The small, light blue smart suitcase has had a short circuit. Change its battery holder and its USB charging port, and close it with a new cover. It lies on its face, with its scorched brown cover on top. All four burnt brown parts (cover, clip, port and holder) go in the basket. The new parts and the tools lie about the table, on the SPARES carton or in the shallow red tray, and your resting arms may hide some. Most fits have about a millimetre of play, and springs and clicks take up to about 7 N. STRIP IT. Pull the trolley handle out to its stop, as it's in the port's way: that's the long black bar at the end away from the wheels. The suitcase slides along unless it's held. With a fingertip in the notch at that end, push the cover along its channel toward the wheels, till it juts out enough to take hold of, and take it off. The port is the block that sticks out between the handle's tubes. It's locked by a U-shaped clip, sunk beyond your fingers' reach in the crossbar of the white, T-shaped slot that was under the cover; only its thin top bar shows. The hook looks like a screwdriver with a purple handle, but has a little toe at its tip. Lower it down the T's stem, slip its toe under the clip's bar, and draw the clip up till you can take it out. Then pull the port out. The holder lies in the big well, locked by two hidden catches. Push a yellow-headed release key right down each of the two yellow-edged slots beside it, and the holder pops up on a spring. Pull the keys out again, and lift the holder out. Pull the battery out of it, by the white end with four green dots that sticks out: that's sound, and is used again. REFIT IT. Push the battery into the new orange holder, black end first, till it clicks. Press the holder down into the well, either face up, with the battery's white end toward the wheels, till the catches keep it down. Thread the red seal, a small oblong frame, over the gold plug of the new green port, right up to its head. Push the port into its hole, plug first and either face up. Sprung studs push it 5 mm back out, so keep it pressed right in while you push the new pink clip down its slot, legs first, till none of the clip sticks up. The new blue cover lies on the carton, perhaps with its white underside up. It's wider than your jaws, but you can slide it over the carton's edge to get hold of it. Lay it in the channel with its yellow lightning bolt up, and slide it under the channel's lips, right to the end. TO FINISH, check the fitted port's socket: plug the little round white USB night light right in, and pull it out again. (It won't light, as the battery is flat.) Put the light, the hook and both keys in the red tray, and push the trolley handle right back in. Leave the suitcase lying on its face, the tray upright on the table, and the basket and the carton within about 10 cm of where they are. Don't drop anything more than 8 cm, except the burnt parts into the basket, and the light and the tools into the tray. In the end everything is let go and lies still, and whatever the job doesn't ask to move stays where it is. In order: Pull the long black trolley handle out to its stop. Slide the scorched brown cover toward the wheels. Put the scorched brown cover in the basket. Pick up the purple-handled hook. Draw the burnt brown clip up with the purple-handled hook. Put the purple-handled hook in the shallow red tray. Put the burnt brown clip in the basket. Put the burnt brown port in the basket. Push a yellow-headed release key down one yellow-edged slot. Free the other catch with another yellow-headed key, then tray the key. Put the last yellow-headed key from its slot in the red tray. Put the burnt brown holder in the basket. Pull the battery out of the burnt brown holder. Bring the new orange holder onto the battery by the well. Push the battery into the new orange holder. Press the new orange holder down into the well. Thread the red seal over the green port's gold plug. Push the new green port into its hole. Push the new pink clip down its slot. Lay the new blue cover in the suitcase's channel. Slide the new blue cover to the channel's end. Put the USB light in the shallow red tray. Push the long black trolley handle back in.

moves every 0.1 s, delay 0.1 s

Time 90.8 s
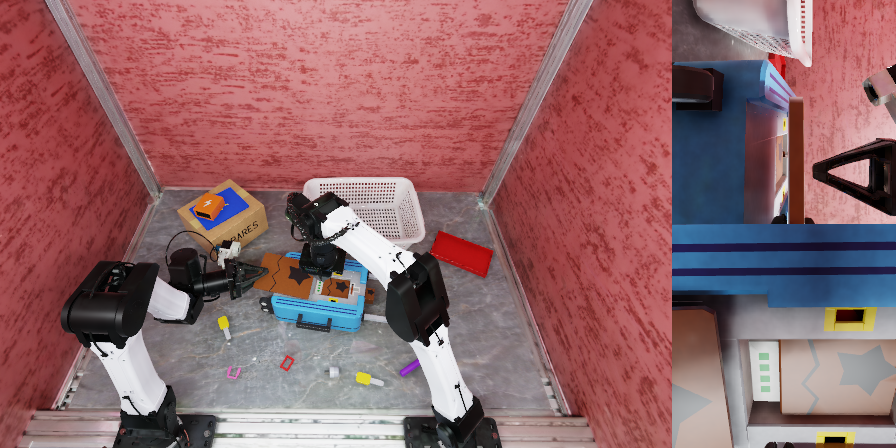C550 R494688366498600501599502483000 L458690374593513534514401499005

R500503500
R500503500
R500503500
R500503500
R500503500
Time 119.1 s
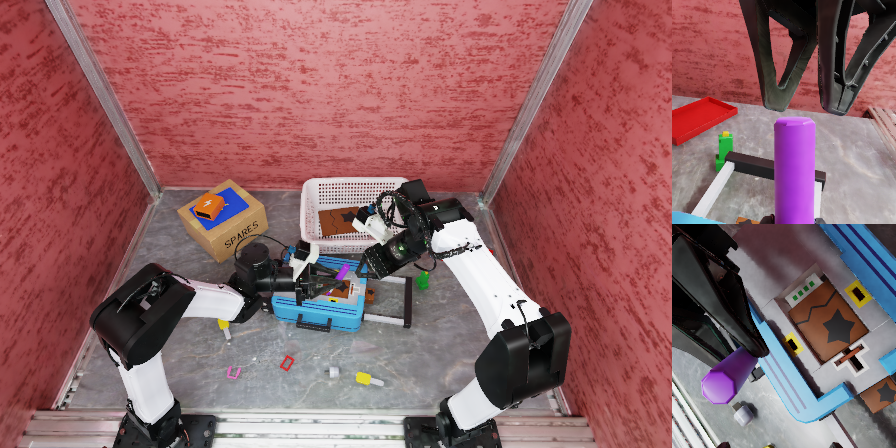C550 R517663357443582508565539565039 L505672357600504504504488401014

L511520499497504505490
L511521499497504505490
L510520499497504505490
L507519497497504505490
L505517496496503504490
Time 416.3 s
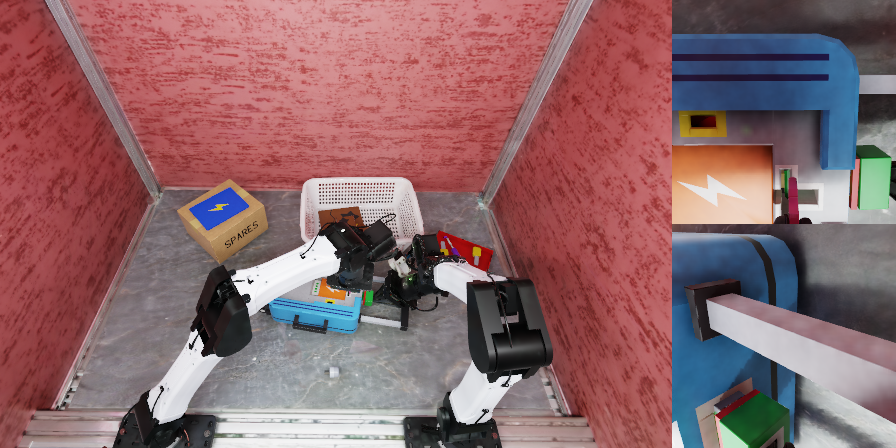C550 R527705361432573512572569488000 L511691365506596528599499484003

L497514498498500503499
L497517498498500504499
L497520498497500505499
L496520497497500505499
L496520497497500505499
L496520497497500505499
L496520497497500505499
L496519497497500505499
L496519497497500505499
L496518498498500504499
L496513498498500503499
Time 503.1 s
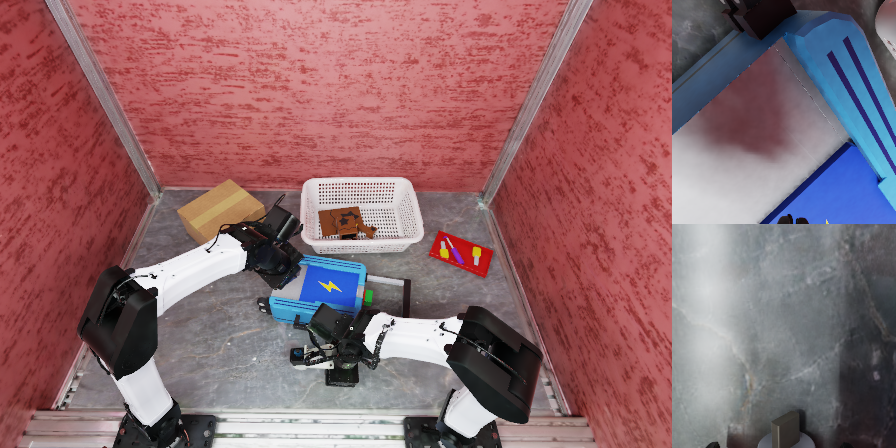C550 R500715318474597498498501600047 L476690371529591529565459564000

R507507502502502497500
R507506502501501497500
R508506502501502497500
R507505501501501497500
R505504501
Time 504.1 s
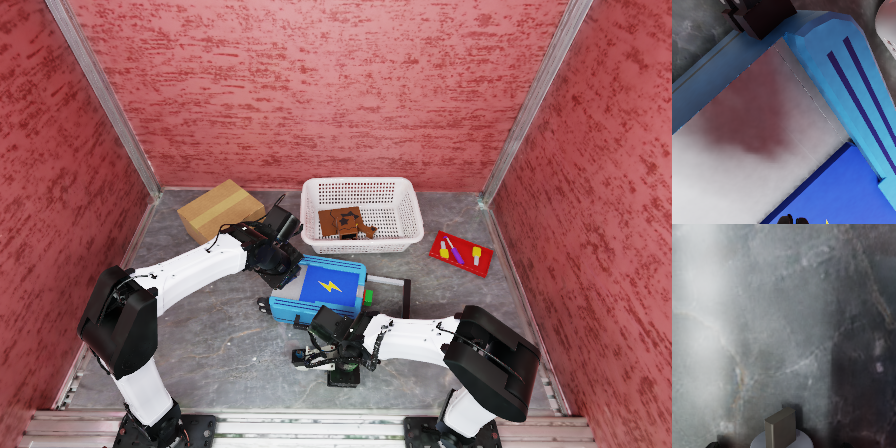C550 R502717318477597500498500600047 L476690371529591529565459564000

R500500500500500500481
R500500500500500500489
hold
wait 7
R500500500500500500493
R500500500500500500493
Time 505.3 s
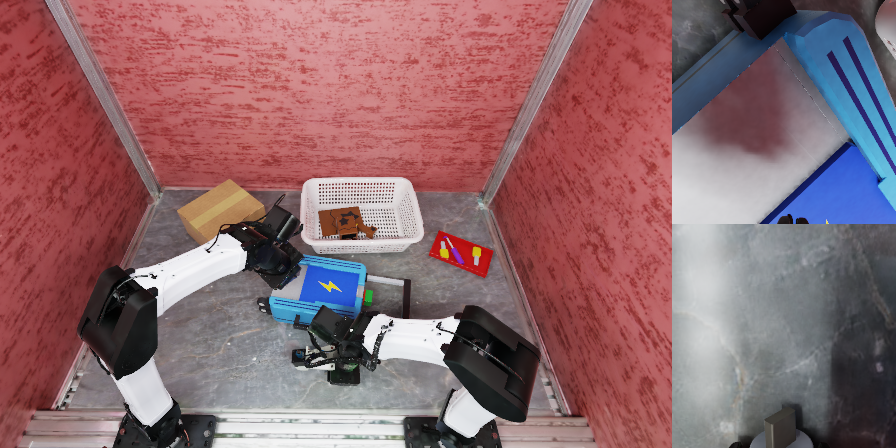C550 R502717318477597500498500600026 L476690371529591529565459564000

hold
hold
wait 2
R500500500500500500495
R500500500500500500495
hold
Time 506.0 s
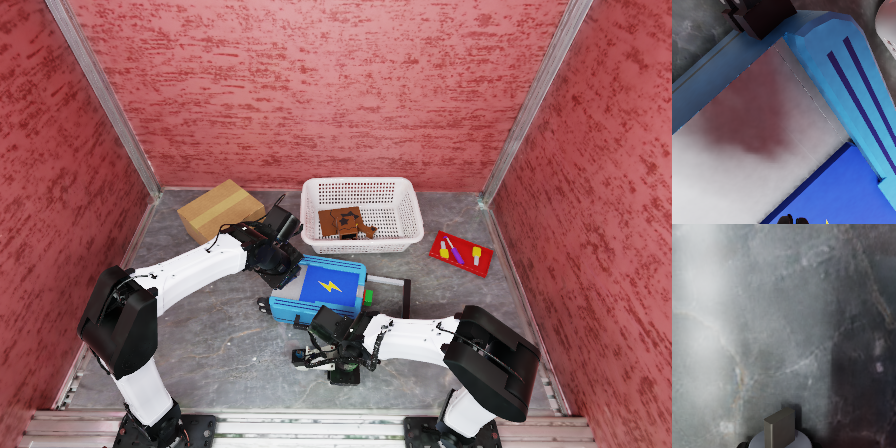C550 R502717318477597500498500600022 L476690371529591529565459564000

R500500500500500500506
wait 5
R500490500
R500481500
R499466500503501500500
R498453501506501501500
R499449501507502502500
R502449499508502500500
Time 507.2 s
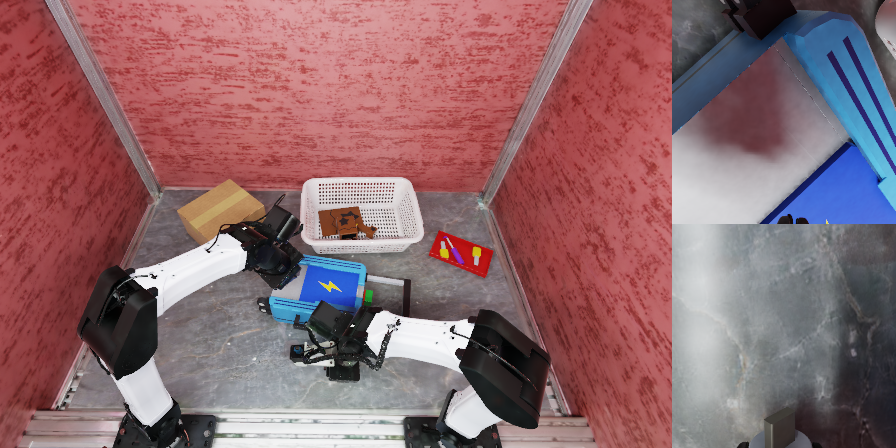C550 R500706319476597504499496600022 L476690371529591529565459564000

R506451499509503498500
R507450499510503497500
R506461499508503498500
R514466508510504498500
R521468517512505497500
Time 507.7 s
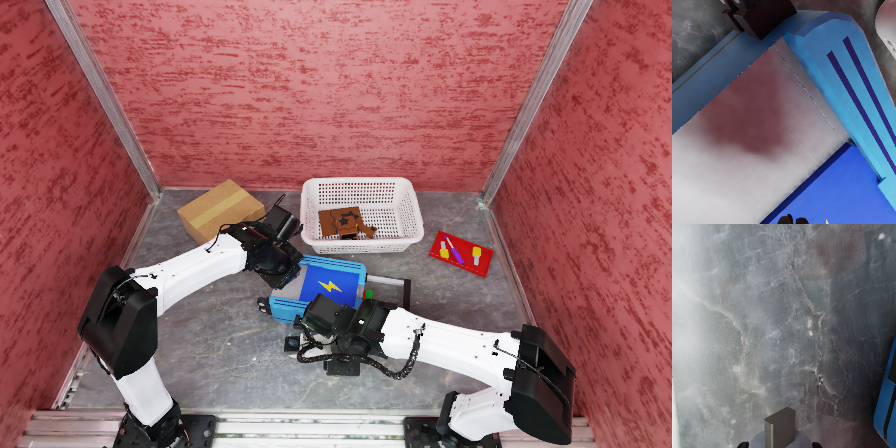C550 R501691319476596514501486599022 L476690371529591529565459564000

R525464524515505497500
R526466531516504499500
R529473537516503499500
R532481539516502498500
R523488527512500498500
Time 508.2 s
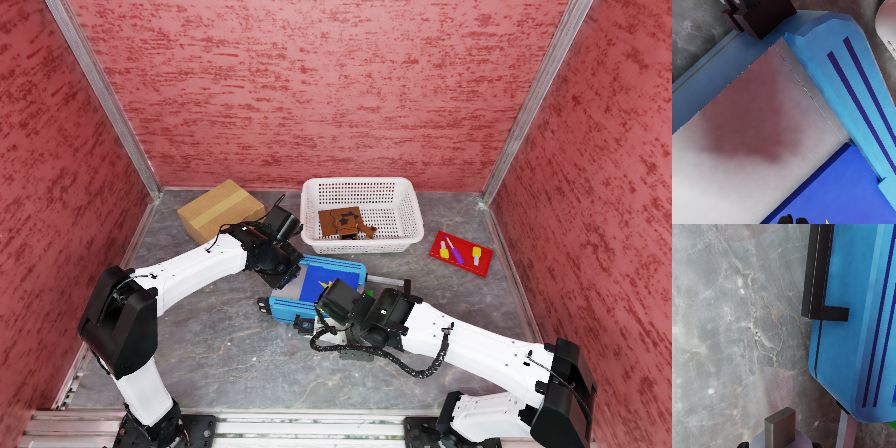C550 R511683330481593531509470595022 L476690371529591529565459564000

R522492526512499498500
R522494530512498499500
R526493537514499500500
R518492530512499500500
R515491530513498500500 L504497497502503500500
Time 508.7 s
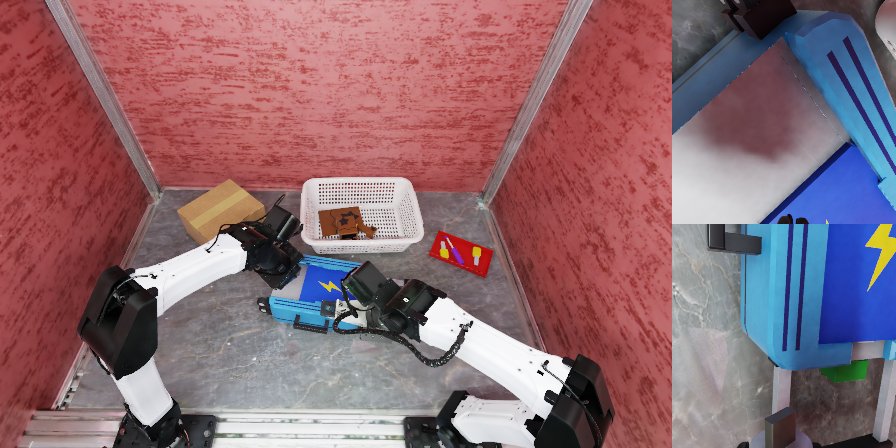C550 R522683341486590541512460591022 L476690371529591529565459564000

R516492533514497500500 L510494494504506500500
R523493538515499500500 L513490491505509499500
R517491530513499501500 L511490493505508499500
R513493530515497501500 L514486492508510498500
R514497533517498501500 L517481490510512497500
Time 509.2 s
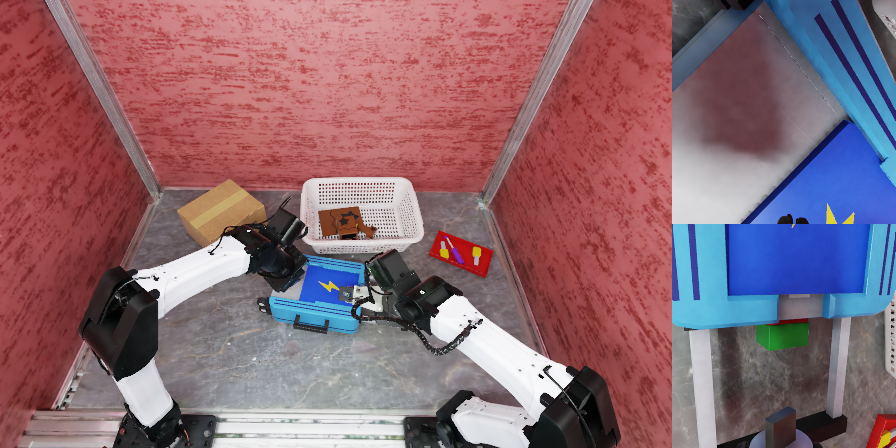C550 R530684351488585551512450586023 L479690369530591528569459559000

R520502538519499501500 L522477486512515496500
R513497531516499501500 L516480489510511497500
R501503524517498502500 L516480490511512497500
R493512518518498502500 L518481489512513497500
R494521513517499501500 L519480487512514497500
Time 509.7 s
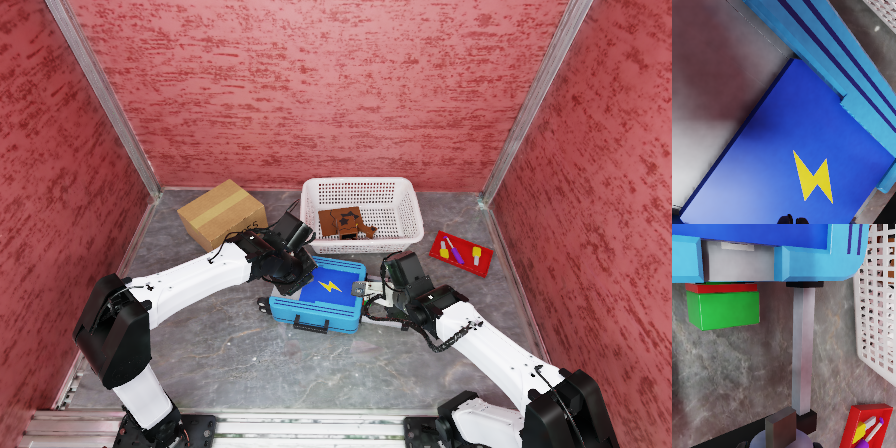C550 R537692359491579561513440579023 L487685364537587531576452544000

R492522513515499501500 L524476484514517496500
R488516518515500503500 L524474485515517496500
R487510519514500503500 L520477487514515496500
R488503516512500504500 L518478489513514497500
R489495515511501504500 L515480492512512497500
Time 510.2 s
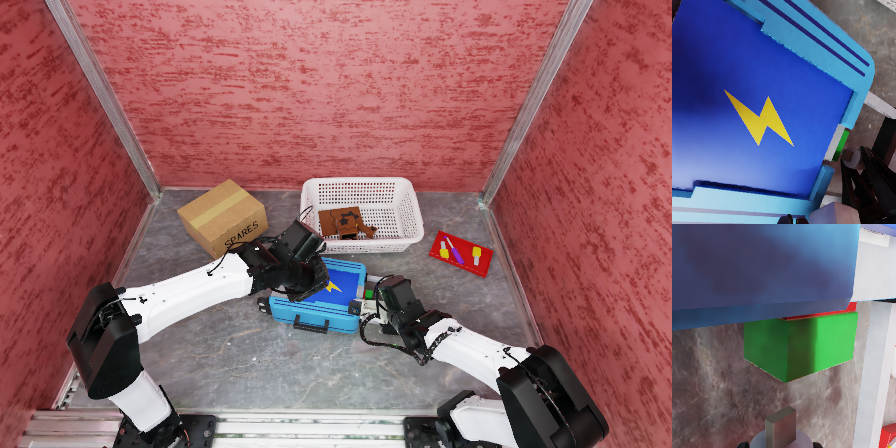C550 R536706359492575566510435575023 L496679358546582533581446523000

R491494513509501504500 L514481493511511497500
R493497510507501503500 L513481494510509496500
R495498507505501503500 L510481496509507496500
R496497505504501502500 L509481497509506496500
R497497503503500501500 L508481497509506496500
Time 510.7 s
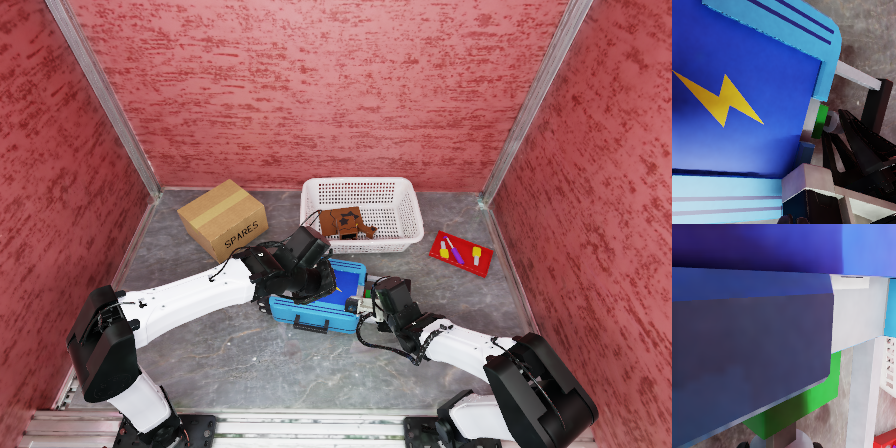C550 R534706362490571570512431571023 L501678355550581532583445511000

R498497502503500501500 L509480497509506496500
R498497502 L508480497508506496500
R498497502 L508480497508505495500
R498497502 L506481499507504495500
R498497501 L505481500507503495500
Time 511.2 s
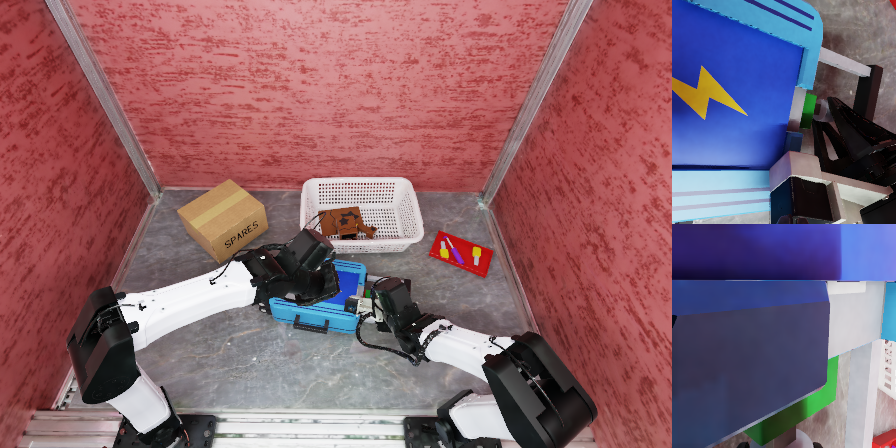C550 R534706362490570571513430571023 L503677353552579532583444505000

R499497501 L503482501506502496500
R500498501 L503483501506502496500
R500498501 L503483501505502496500
R500498501 L503484501505502496500
R500498501 L502485501505501496500
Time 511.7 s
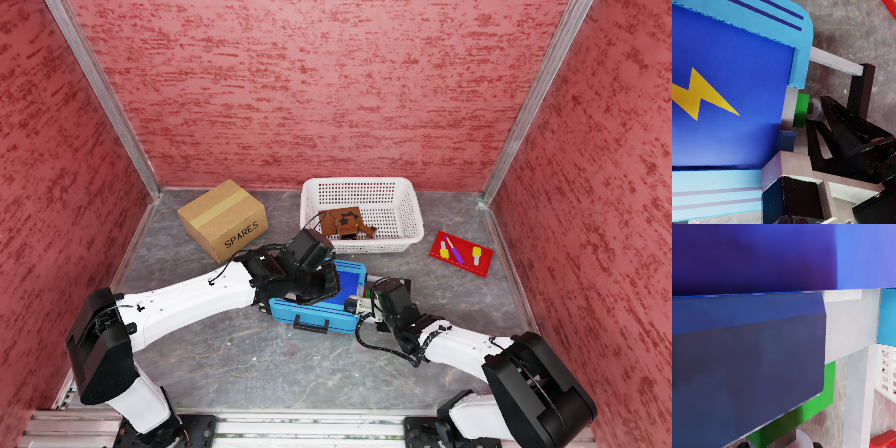C550 R533706362490569571513430570023 L503675353553578533582443503000

L502490501504501497500
L501497500
L500503500
L499506500
L498506499
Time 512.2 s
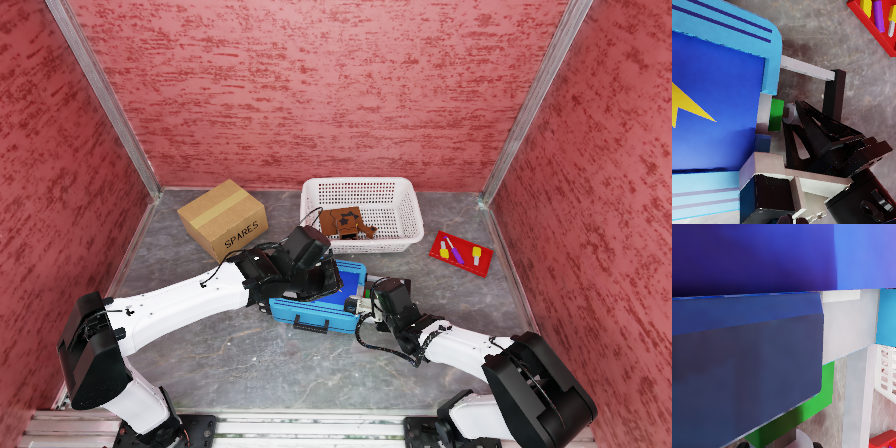C550 R533706362490569571513430570023 L504671354556574536580440499000

L498506499
L499505499
L500502500
hold
hold
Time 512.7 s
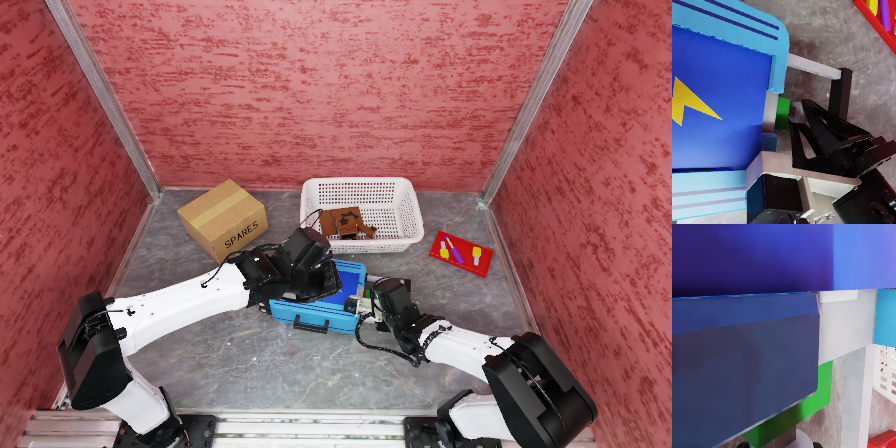C550 R533705362490569572513429570023 L504672353556575536580440500000

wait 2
R497500499
R495500498500499501500
R493500498
R492500497
R494500498
R496500499
hold
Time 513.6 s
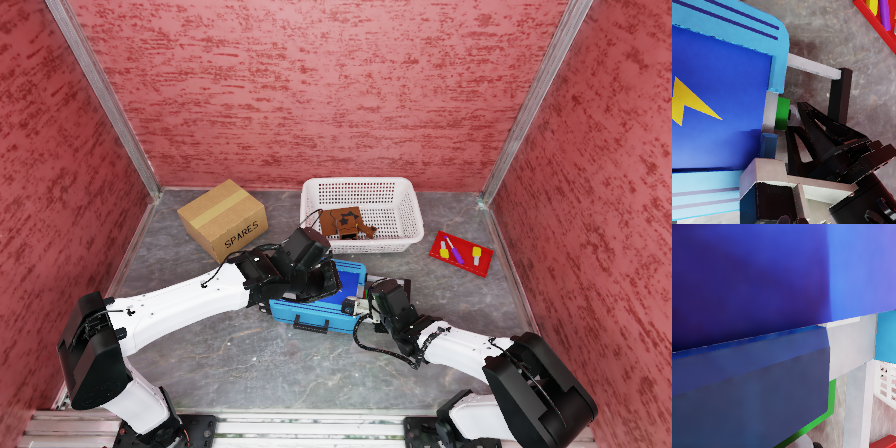C550 R532705361489569572513429570023 L504672353556575536580440500000

hold
hold
hold
hold
hold
R496500501
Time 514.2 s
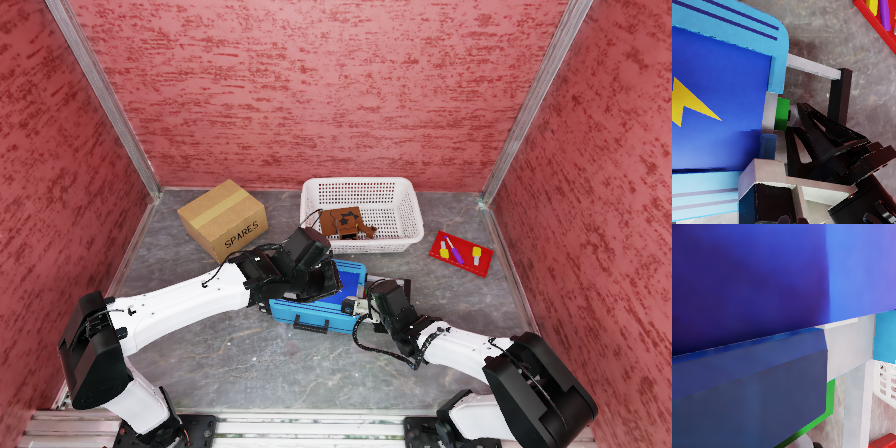C550 R531705361489569572513429569023 L504672354556575536580440500000

R493501501
R493501501
R493501501
R491501502499500501500
R492501502
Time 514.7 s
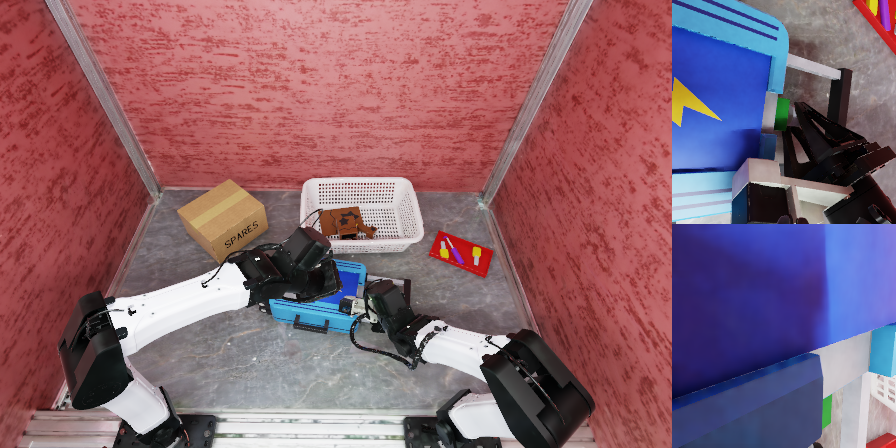C550 R530705362489568572513429569023 L504672354556575536580441500000

R495501501
R497501500
R497501500
R497501500
R497501500
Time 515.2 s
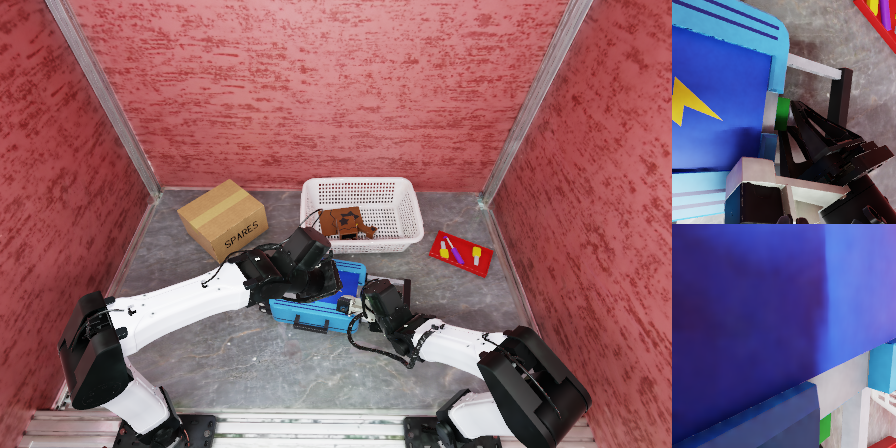C550 R529705362490568572514429569023 L504672354555575536580441500000

R497501500
R497501500
R498501500
R498501500
R496501501
R494500501
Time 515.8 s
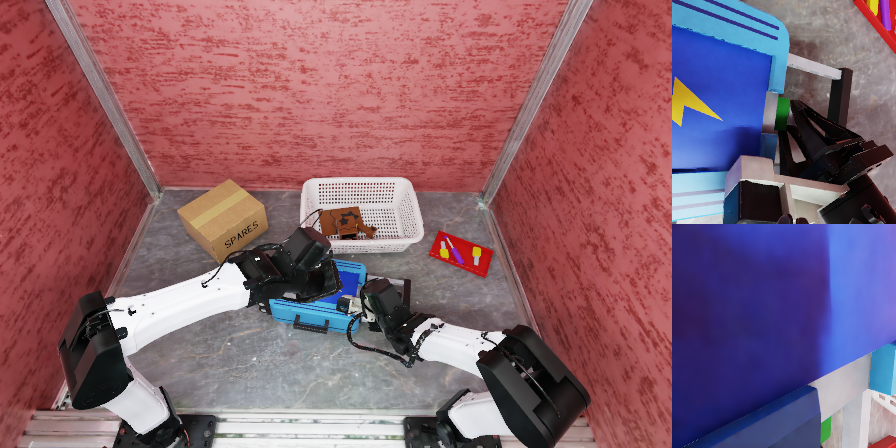C550 R529705362490569572514429570023 L504672354555575536580441500000

R495500501
R496500500
R496500500
R496500500
R501500499
R506500498
R509500498
R511500497
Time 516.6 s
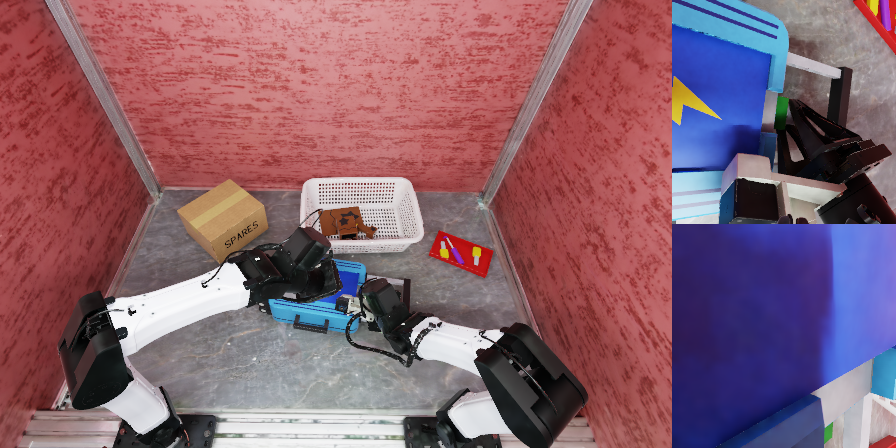C550 R529705362490569572514430570023 L504672354555575536580441500000

R513500496
R514501495
R516502495
R518502495501501498500
R517502495501501497500
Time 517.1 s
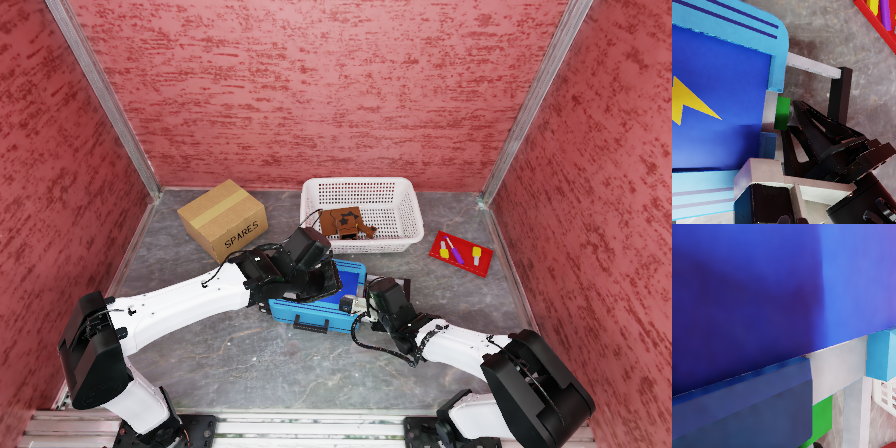C550 R530705362486569571514430570023 L504672354555575536580441500000

R515502496501501497500
R512502496501501497500
R511502497
R510502497
R510502497
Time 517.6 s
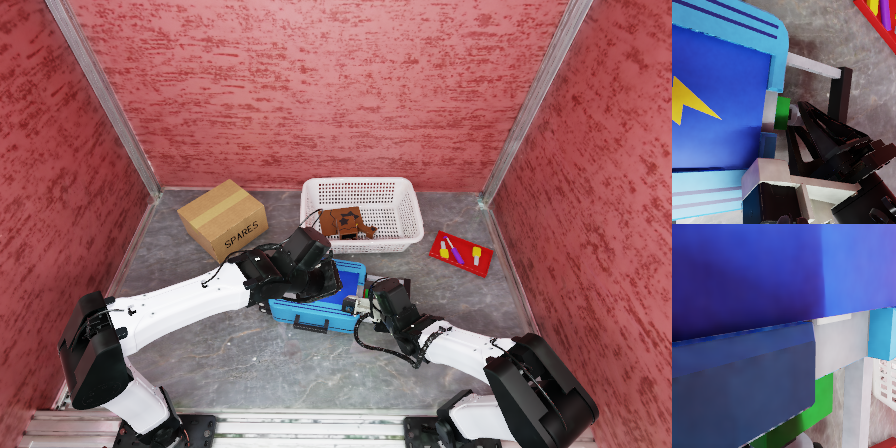C550 R532705362487569571514430570023 L504672354555575536580441500000

R509502497
R506501498
R504500500
R502500500
hold
